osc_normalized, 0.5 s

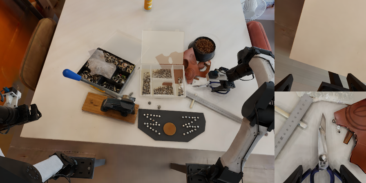R 421 -350 38, -8 47 -88, 99 13 -2, 65. L 179 481 120, 12 4 -99, 37 -93 1, 94. Camera 58 25 779, 38 1 -93, 5 -100 1

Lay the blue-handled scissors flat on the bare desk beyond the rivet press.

[-0.258, 0.240, 0.110, 0.001, -0.011, -0.161, -0.15, 0.000, 0.000, 0.000, 0.000, 0.000, 0.000, -1.00]
